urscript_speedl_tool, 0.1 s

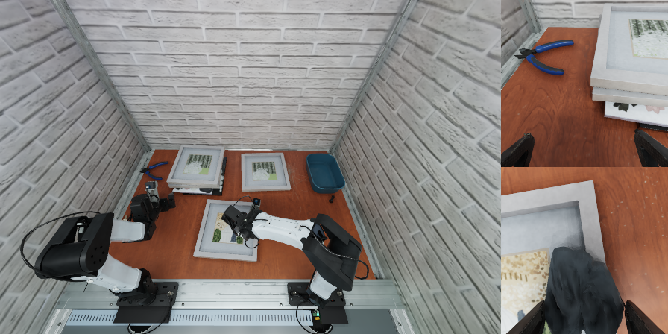R 14 756 285, 9 90 42, 97 2 -24, 74. L -415 738 423, -14 45 88, 99 3 14, 93. Camera 802, 1 78 63, 100 -1 0

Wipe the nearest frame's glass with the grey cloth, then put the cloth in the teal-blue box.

speedl(in_tool([-0.018, -0.111, -0.008, -0.04, 0.01, -0.02]), a=5) # right
rq_move(72) # right
speedl(in_tool([0.000, 0.000, 0.000, 0.00, 0.00, 0.00]), a=5) # left
rq_move(2) # left
